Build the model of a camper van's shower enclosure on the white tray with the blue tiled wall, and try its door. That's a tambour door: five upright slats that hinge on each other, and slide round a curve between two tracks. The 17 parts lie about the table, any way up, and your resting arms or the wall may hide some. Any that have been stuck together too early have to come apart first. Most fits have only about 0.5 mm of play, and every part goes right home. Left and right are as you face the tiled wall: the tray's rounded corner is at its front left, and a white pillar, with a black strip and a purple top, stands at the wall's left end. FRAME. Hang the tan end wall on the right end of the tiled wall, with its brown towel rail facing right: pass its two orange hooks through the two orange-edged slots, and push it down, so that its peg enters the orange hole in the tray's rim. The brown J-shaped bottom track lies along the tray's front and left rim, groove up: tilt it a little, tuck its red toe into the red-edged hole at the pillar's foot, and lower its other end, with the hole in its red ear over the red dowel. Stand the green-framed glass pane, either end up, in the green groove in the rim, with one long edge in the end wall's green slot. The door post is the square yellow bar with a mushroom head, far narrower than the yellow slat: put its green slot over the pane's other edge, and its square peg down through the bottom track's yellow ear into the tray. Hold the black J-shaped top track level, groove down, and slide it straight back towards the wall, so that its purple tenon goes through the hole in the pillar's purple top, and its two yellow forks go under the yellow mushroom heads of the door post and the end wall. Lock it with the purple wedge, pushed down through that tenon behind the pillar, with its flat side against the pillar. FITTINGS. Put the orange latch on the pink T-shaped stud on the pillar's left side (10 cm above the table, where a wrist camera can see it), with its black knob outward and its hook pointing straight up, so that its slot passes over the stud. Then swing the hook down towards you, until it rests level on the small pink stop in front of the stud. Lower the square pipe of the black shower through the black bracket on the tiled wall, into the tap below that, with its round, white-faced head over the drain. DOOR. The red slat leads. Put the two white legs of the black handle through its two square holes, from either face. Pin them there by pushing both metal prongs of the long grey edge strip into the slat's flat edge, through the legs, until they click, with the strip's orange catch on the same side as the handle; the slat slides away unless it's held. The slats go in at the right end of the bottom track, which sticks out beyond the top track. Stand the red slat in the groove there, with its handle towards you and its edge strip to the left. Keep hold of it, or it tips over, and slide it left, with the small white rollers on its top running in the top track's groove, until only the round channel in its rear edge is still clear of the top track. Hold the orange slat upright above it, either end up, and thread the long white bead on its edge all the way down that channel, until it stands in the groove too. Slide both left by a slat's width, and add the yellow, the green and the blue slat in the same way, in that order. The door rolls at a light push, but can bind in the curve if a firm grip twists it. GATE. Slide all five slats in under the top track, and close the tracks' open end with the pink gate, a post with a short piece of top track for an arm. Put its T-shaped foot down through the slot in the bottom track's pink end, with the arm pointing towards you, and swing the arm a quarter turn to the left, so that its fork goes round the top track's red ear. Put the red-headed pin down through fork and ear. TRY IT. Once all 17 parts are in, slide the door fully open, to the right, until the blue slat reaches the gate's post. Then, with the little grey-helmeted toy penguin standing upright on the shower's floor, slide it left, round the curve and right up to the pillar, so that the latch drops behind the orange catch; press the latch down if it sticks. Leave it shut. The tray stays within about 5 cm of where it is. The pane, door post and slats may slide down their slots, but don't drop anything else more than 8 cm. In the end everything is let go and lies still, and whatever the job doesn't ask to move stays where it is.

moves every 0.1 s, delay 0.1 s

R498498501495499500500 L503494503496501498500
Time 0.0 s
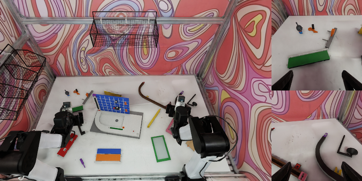C551 R564695379521527594598499478086 L404700368485545588599509512086

R497496502490497501500 L507489505491503496500
R493491502484495502500 L510479505486505494500
R490485501481493503500 L513473504483506493500
R489489493475492504500 L514479493477506492500
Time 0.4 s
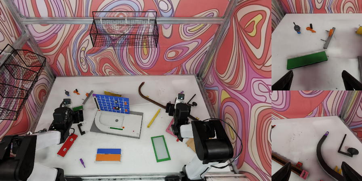C551 R562690381517535592598498482086 L406693371489552585599507508086

R489497484471492504500 L514488482471506492500
R489501474468492505500 L514491472469506492500
R489501468467492506500 L514488466469506492500
R489496461467493507500 L515482460469505491500
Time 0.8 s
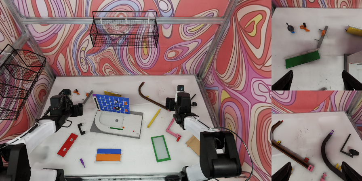C551 R559684379509556582599498490086 L410685369498571571600501502086

R489490457468493508500 L515477457470505491500
R488486451468494509500 L515472452470504490500
R488483447468494509500 L515470448470504490500
R487480441468495510500 L516469444469504489500
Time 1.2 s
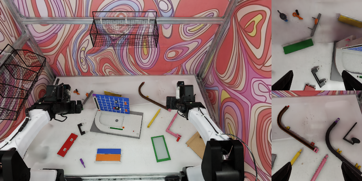C551 R556675370499577563600504497086 L414672360508586550600492497086

R487478437468496511500 L518469441469504489500
R489481442473497510500 L513484453474502492500
R492486451478498508500 L509496464481501494500
R494492460482499506500 L505505476487500496500
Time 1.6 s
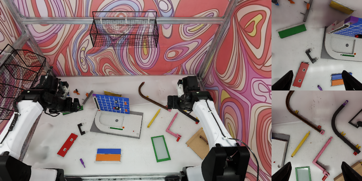C551 R554668360491588547599511499086 L416665351515593534599486497086

R495493468486500505500 L504504485491500497500
R496492476490500504500 L503501492495500498500
R497492480492500504500 L503500495496500498500
R497491483493500504500 L502498497
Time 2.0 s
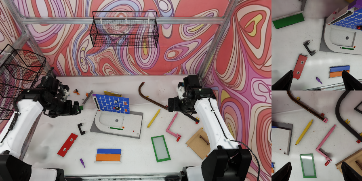C551 R553666353488592537599514499086 L417667348516595527599484498086

R498490485494500503500 L501497499
R498490486494500503500 L501497500
R498493488495500503500
R498495490496500502500
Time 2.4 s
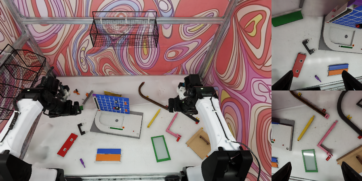C551 R553664351486593534599515499086 L418666348517595527598483498086

R499497492496500502500
R499497494497501502500
R499497495
R499497496
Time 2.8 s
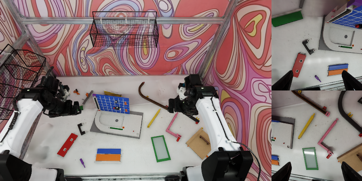C551 R553664350486594532599516498086 L418666348517595527598483498086

R500497497
R500498498
hold
hold
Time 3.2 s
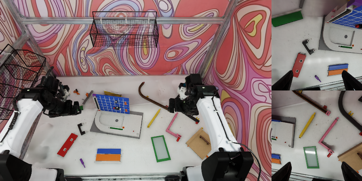C551 R553663349485594531599517497086 L418666348517595527598483498086

hold
hold
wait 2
R495506510501494500494
R490512520502489501494
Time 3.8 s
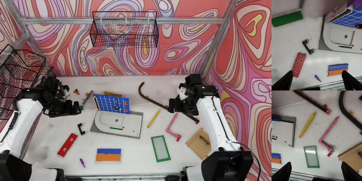C551 R552663350484594531598517497084 L418666348517595527598483498086

R485519531505483502487
R483521539508480503490
R485515534509482503495
R484515535511481503491
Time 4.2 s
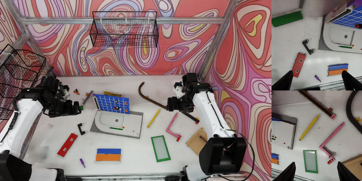C551 R549671359477593529597520512070 L418666348517595527598483498086

R482516536512479503491
R484514531511482503495
R483517533511481503491
R481517535513479503491
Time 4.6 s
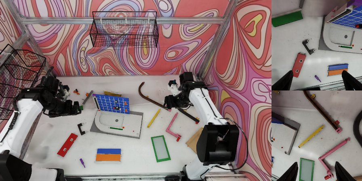C551 R547676367471591531594522526059 L418666348517595527598483498086

R483513530512482503495
R482515533514481503492
R480514536516480503492
R482510529514483503495
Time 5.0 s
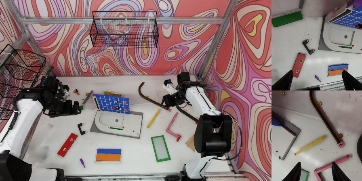C551 R543682375463587533588521542048 L418666348517595527598483498086

R481513531515482503491
R479512534517480503492
R476516539520478503492
R475520541521477503500
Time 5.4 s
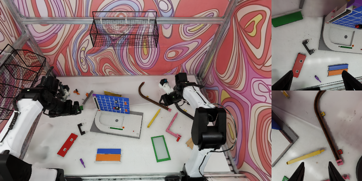C551 R540690385455582536579518558037 L418666348517595527598483498086

R474519540522477502500
R475514538523479502500
R478507532520482502500
R480505526517486502500
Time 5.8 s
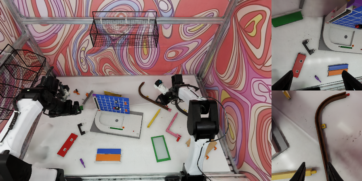C551 R536698392448576539569510571036 L418666348517595527598483498086

R481505522515488502500
R482506517512490502500
R482507514510491501500
R484506512509492501500
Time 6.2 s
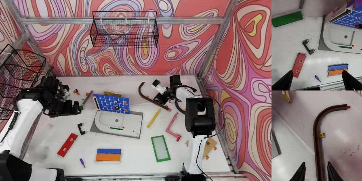C551 R533701397445572542564504577036 L418666348517595527598483498086

R485504511508493501500
R486503510507494501500
R487503509507494501500
R487504509507494501500
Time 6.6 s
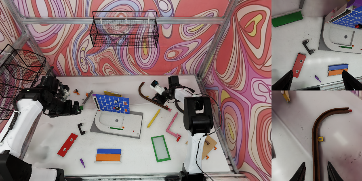C551 R532703399444570543562501579036 L418666348517595527598483498086

R487503507506494501500
R488502505505495501500
R489500504504496501500
R490499503504496501500
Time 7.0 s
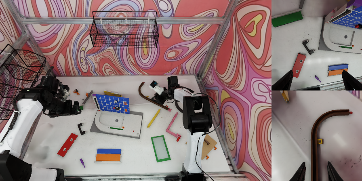C551 R531704400443569544561499580036 L418666348517595527598483498086

R491499502503496501500
R491500502503496501500
R492500501502497501500
R494500501
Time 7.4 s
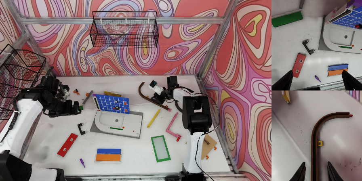C551 R529704401441568544559498581036 L418666348517595527598483498086

R498500501
hold
hold
hold
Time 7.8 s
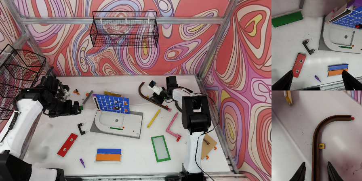C551 R529704401441567544558498582036 L418666348517595527598483498086

hold
R497508502
R493516503500500501500
R490521504
R488522504
R488517504
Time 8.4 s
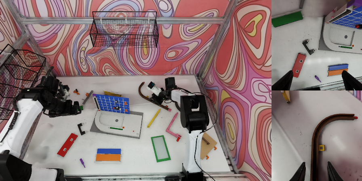C551 R526709402440567543557498582036 L418666348517595527598483498086

R490513505
R493509505
R496505506
R498502505
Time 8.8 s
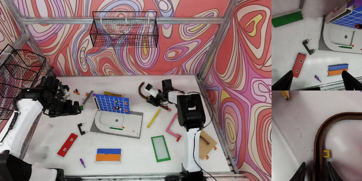C551 R524713403439567543556498583036 L418666348517595527598483498086

R500500503
hold
hold
R500501500499502500464
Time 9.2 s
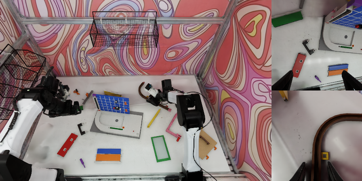C551 R523713404439566543556498583026 L418666348517595527598483498086

R500501500499502500464
R501501500500501500485
R501501500500501500485
R501502500500500500485
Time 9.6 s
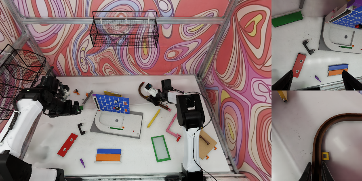C551 R523713404439566544557499582016 L418666348517595527598483498086

R501495499
R501489499
R501478498
R501467498
R501468498
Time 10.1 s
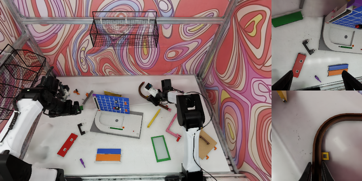C551 R523712404439567543557500582016 L418666348517595527598483498086

R501470498
R501474500
R501478501
R501478502
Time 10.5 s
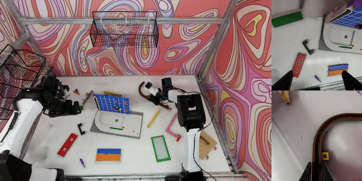C551 R523710403439568542557501582016 L418666348517595527598483498086

R501478503503500500490
R501479503504500500490
R501484503503500500490
R501493501
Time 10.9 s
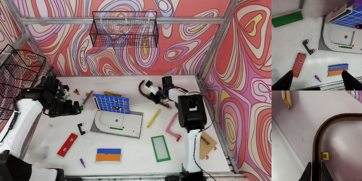C551 R523704404439566544557499582016 L418666348517595527598483498086

R501502500
R501506498
R501506499
R501505499
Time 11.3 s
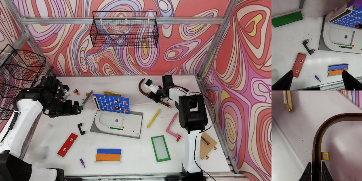C551 R523703404439566544558498582016 L418666348517595527598483498086

R501505499
R500505499
R500505499
R500505499
R500505499
R500504499
R498493491500498504490
R497481483500495508490
R491463470501491513490
R486441464505488517490
R484426460508486520490
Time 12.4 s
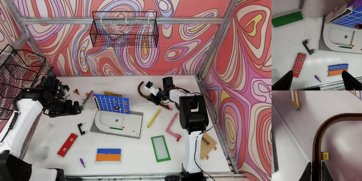C551 R522701397433563539553505584016 L418666348517595527598483498086

R482424458508485521490
R479433453507483521490
R477441449506481520490
R474447444506480519490
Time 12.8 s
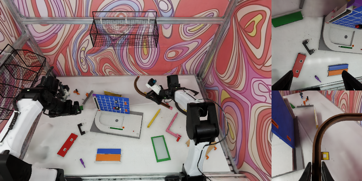C551 R518681385418547534541505591016 L418666348517595527598483498086

R472449443507479518490
R469459446508480514490
R464469450508480511490
R465479455508482507490
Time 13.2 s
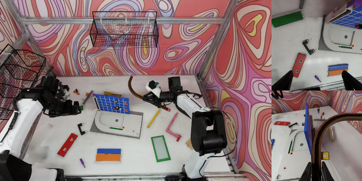C551 R511670371409534522524503597016 L418666348517595527598483498086

R465488461509484504490
R465493465512486502490
R464495468513487501490
R464499472514488499490
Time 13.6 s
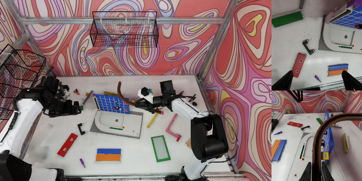C551 R500671360406532509509497600016 L418666348517595527598483498086

R464502476515490497490
R466505479516492496490
R467510480514494495490
R468512482512496494490
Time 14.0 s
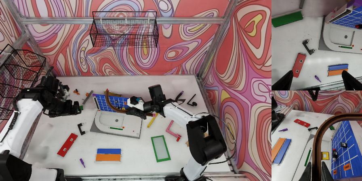C551 R488674351407536502497486599016 L418666348517595527598483498086

R469513485511497494490
R470519487506501492490
R472526489502504491490
R476532491498506490490
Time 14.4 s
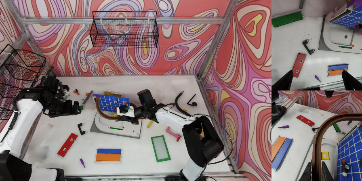C551 R477680344410544501491479597016 L418666348517595527598483498086

R478538493493510488490
R480540495491514487490
R485530498492512490490
R488529500492514490490
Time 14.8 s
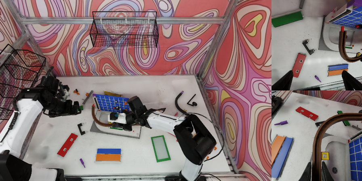C551 R470691340417556504496488599016 L418666348517595527598483498086

R489527502493514491490
R489526502494514492490
R490517502496510495490
R492512506497510497490
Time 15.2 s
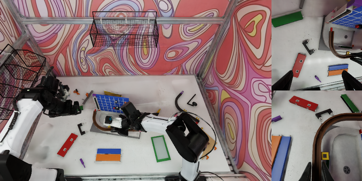C551 R468698339423564507504494600016 L418666348517595527598483498086

R492509509498509498490
R491509508498509498490
R490508506499507498490
R490504507500506499490
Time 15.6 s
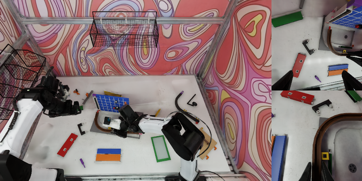C551 R468703340427568511512497599016 L418666348517595527598483498086

R489502508500506500490
R490502508500506500490
R490504506500506500490
R491501505500504500490
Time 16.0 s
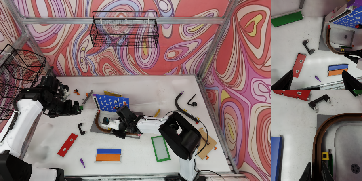C551 R467705340430570513516498599016 L418666348517595527598483498086

R491498505501503501490
R492496505501502502490
R493496504
R493496504
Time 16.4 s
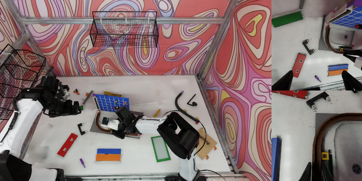C551 R466706341431571514518498598016 L418666348517595527598483498086

R493496503
R493496503
R495497502
R497498502
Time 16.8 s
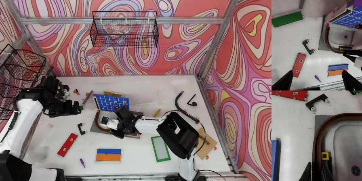C551 R465705341430569515519497598016 L418666348517595527598483498086

hold
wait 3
R500503501498501500490
R500506502496501500490
R501506502496501500490
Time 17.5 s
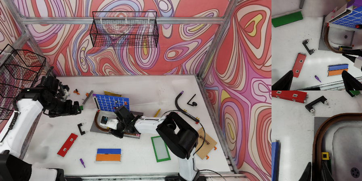C551 R464705342430569515519498598016 L418666348517595527598483498086

R501504501
hold
hold
R501500498
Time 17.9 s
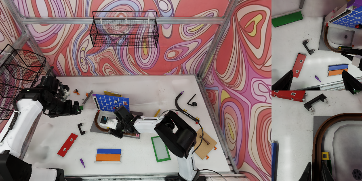C551 R464706342430570514520499598016 L418666348517595527598483498086

R501500498
R501500498
hold
hold
R502501500
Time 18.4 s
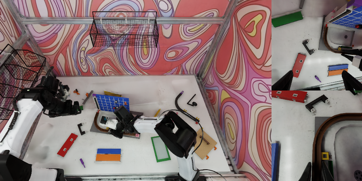C551 R463706342429569513519500598016 L418666348517595527598483498086

R502501501
R502501500
hold
hold
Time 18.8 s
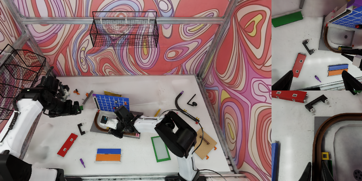C551 R464706342429569513519501598016 L418666348517595527598483498086

hold
R501501503
R502501506
R502500506
R502500505
R502500502
R502500502
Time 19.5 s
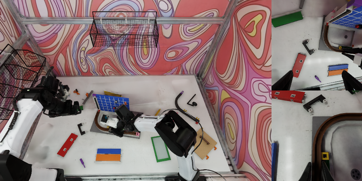C551 R464706343429569513520502598016 L418666348517595527598483498086

R502500502
R503501502
R503501503
R502502503
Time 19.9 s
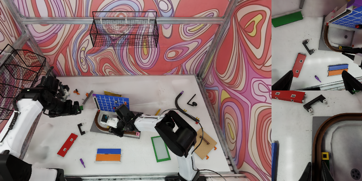C551 R464706343429569513519502598016 L418666348517595527598483498086

R502502504
R501501504
R501501507
R501502509
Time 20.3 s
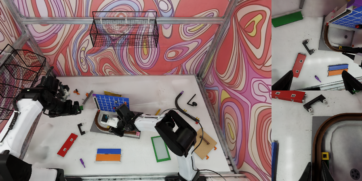C551 R464706344429569512519502598016 L418666348517595527598483498086

R501502509
R501502505
R501502504
R501502503
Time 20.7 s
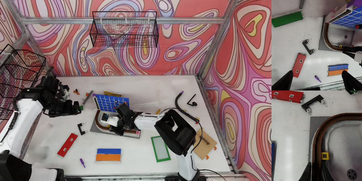C551 R464706345429569512519502598016 L418666348517595527598483498086

R501502504
R501502504
R501502503
R500502503
R500502503
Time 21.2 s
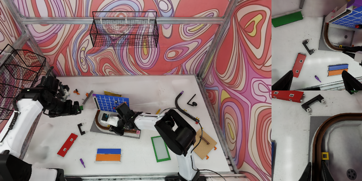C551 R465706345429569512518502598016 L418666348517595527598483498086

R500502503
R500501503
R500501503
R500501502
R500501502
R500501502
R499501502
R499501502
R499501502
R499501502
R499500502
R499500502
R498501499501500500490
R498501496502500499490
R497501495
R497501495
R499501497
R499501498
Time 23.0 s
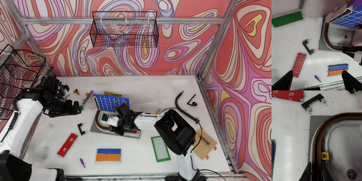C551 R465706345429570512518501598016 L418666348517595527598483498086

R499501498
R499501498
R499501498
R499501498
